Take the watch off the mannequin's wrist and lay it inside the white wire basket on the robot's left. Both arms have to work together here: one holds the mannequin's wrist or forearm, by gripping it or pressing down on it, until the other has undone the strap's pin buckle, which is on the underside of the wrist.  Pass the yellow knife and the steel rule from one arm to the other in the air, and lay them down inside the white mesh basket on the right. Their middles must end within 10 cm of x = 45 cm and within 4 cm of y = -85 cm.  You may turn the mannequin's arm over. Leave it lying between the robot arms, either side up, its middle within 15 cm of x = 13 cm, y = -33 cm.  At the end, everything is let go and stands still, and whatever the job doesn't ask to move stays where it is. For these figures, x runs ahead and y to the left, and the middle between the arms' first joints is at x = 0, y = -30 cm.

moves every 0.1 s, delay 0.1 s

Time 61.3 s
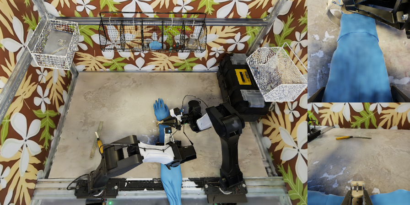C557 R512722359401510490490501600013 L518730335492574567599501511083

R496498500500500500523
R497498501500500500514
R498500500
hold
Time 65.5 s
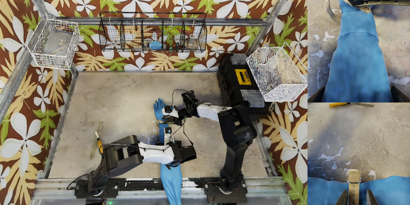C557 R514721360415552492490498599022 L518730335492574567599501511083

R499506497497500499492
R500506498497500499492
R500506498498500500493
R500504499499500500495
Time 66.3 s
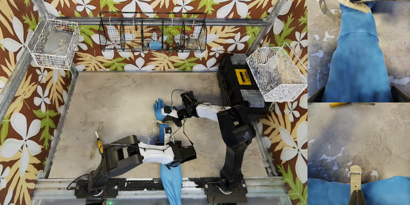C557 R514722360416553491490501599000 L518730335492574567599501511083

hold
hold
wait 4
R500499499500500500528
R500499499500500500528
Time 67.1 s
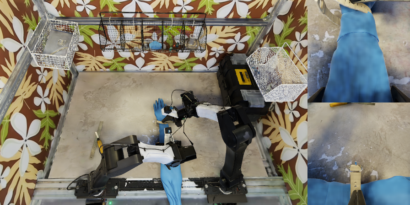C557 R514722360416553491490501599005 L518730335492574567599501511083

R500499499500500500518
hold
R498501499
R497503498
R496505498
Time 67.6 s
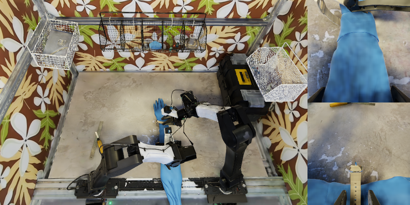C557 R513722360416553491490501599027 L518730335492574567599501511083

R496508498
R498508498
R500507498
R501505498
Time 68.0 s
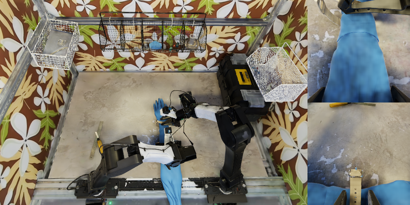C557 R512723359415553491489500599027 L518730335492574567599501511083

R501504499
R501504498499500500495
R501503498499500500495
R501503498499500499492
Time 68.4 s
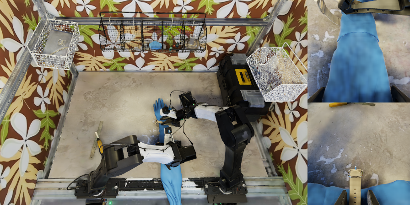C557 R512723359415552491490500599024 L518730335492574567599501511083

R501502499499500500492
R501501499500500500492
R501501499500500500492
R501500500500500500494
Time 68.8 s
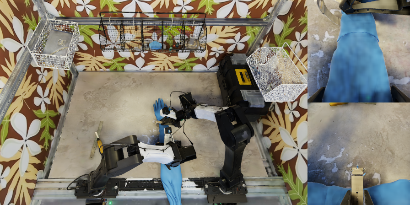C557 R512724359416553491490501599014 L518730335492574567599501511083

R501499501500500500494
R500499501500500500495
R500500501500500500495
R500499501500500500506
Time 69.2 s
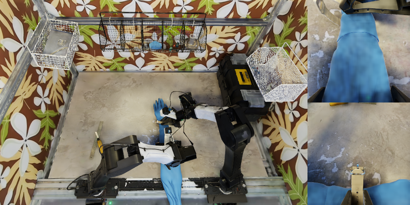C557 R512724359416553491490501599013 L518730335492574567599501511083

R500499501
R500499501
R500500501
R500500500
R500499500
R500499500
R507498501
R513497502
R519496502
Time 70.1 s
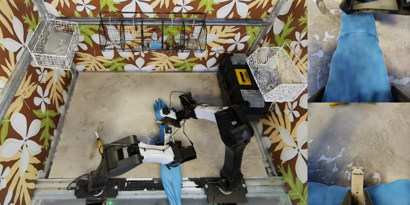C557 R512724359416553491490501599013 L518730335492574567599501511083

R523494503501500499500
R522493502
R521494502
R518494502501500499500
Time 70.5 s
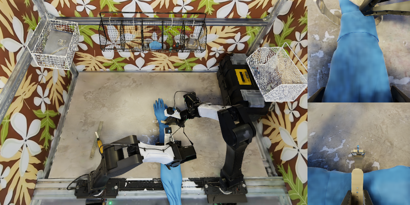C557 R519725359416554490490502599013 L518730335492574567599501511083

R512492501
R509491501
R508492501
R509492501501499500500
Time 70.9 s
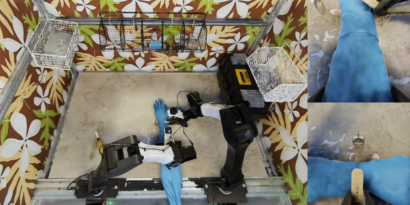C557 R523725360417555491490502599013 L518730335492574567599501511083

R510493502
R511494502
R510495501
R509494501
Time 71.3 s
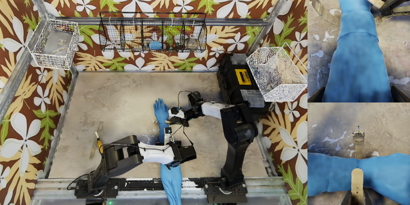C557 R524726360418556490489501599013 L518730335492573567599501511083

R507493501
R507492501
R506492501
R506492501
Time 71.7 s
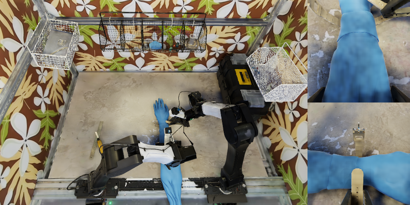C557 R525726360418556490488500599013 L518730335492573567599501511083

R505493501
R504493501
R502493501 L497501500
R500493501 L497501500
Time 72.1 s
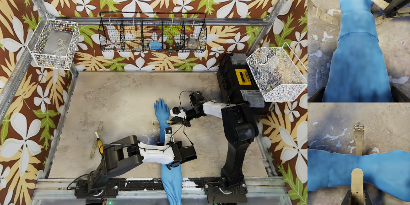C557 R526726360418556490489502599013 L519730335493573568599500511083

R499494501 L497501500
R499495501 L497501500
R500495501 L497501500
R500495501 L496501500
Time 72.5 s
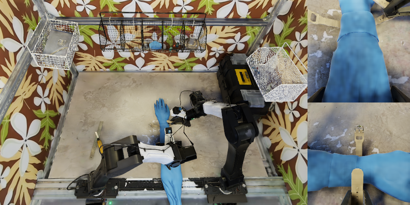C557 R526725360417555489488502599013 L519730335493573568599500511083

R500496501 L496501500
R500497501 L496501500
R499498501 L496501500
L496501500
